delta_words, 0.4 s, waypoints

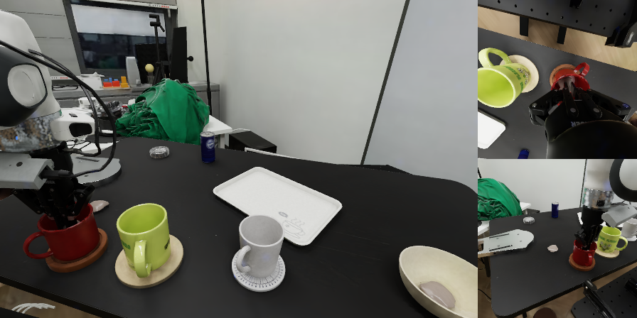R -320 315 349, 0 100 1, -100 0 3, 13. Camera 392, 1 43 90, 100 -3 0

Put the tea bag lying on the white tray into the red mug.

R left 3 down 6 away 3 cw 1 close 13
